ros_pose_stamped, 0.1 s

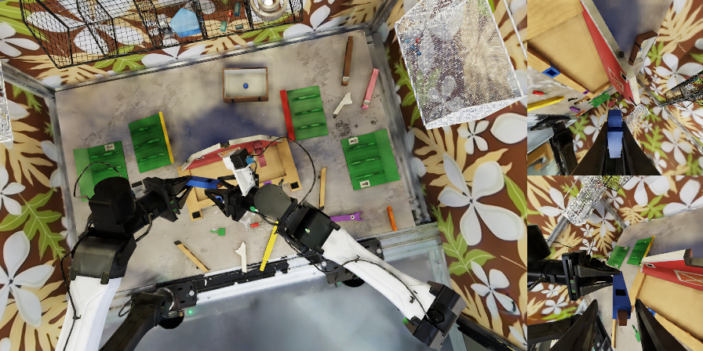R 293 34 264, 47 81 -35, 46 -56 -68, 47. L 322 104 231, 40 -65 -64, 83 -4 56, 18. Camera 248 -70 867, 8 -2 -100, -21 -98 0
right_pose: {position: {x: 0.2929, y: 0.0337, z: 0.2637}, orientation: {x: -0.818, y: -0.095, z: -0.338, w: 0.457}}
right_gripper: {position: 0.0468}
left_pose: {position: {x: 0.3216, y: 0.1035, z: 0.2313}, orientation: {x: 0.721, y: 0.549, z: -0.043, w: 0.420}}
left_gripper: {position: 0.0176}

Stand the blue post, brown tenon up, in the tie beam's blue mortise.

right_gripper: {position: 0.0457}
left_pose: {position: {x: 0.3240, y: 0.1010, z: 0.2382}, orientation: {x: 0.720, y: 0.540, z: -0.036, w: 0.434}}
left_gripper: {position: 0.0000}
